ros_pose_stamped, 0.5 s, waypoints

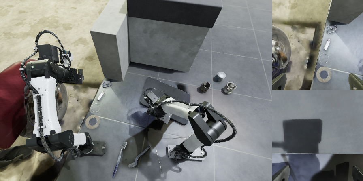R 209 -131 25, 15 -7 -99, -44 -90 0, 94. L 272 327 327, 50 1 -86, 1 -100 0, 94. Camera -144 -11 906, 52 3 -85, 5 -100 -1
right_pose: {position: {x: 0.2091, y: -0.1311, z: 0.0251}, orientation: {x: 0.970, y: -0.226, z: 0.083, w: 0.019}}
right_gripper: {position: 0.0935}
left_pose: {position: {x: 0.2724, y: 0.3273, z: 0.3272}, orientation: {x: -0.965, y: -0.002, z: -0.261, w: 0.003}}
left_gripper: {position: 0.0940}

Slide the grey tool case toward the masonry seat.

right_pose: {position: {x: 0.2230, y: -0.1380, z: 0.0226}, orientation: {x: 0.970, y: -0.230, z: 0.081, w: 0.022}}
right_gripper: {position: 0.0940}
left_pose: {position: {x: 0.2723, y: 0.3272, z: 0.3273}, orientation: {x: -0.965, y: -0.002, z: -0.261, w: 0.003}}
